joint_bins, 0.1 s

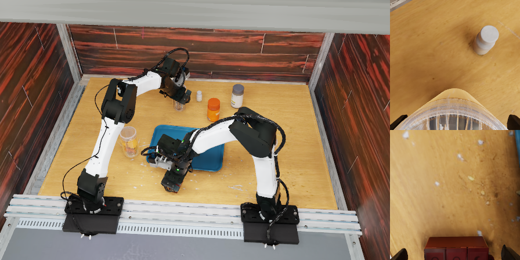R joints 71 103 59 -29 0 -1, 118 40 32, 9 27 -96, 95 -31 0, 88. L joints -24 138 115 -32 5 7, 546 48 75, 49 -31 -81, -53 -84 0, 91. Camera -606 -72 1093, 68 3 -73, 5 -100 1

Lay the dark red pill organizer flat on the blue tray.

128 128 128 128 128 128 224 128 128 128 128 128 128 254
